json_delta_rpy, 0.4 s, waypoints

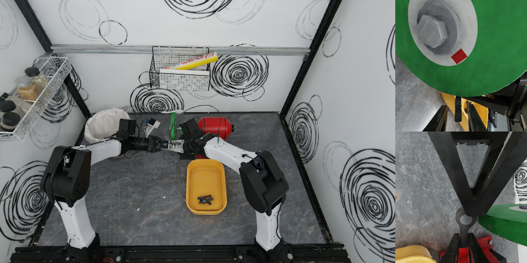R 398 11 135, 44 46 -77, 88 -5 47, 13. L 404 65 150, 14 -93 -33, -46 -36 81, 26. Camera -133 -55 883, 64 -1 -76, -1 -100 1

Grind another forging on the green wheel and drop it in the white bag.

{"right": {"position": {"x": 0.1, "y": 0.1, "z": 0.1}, "rotation": {"roll": 0.4, "pitch": -0.1, "yaw": -0.5}, "grip": 0.00}, "left": {"position": {"x": -4.0, "y": 2.0, "z": 0.0}, "rotation": {"roll": 2.8, "pitch": 1.8, "yaw": -3.8}}}
